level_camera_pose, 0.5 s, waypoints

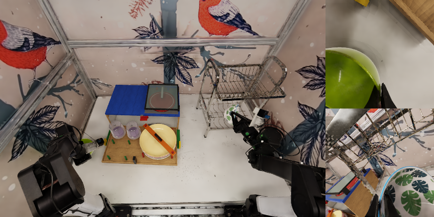R 347 572 438, -36 -6 93, 79 51 34, 7. L -411 743 295, -12 98 16, 58 20 -79, 4. Camera 797, -1 77 64, 100 1 0
R587643359464494593579551534007 L397686324488598516558520421004

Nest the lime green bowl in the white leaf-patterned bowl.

R587643347467509594585547525000 L397686324487598516558520421000
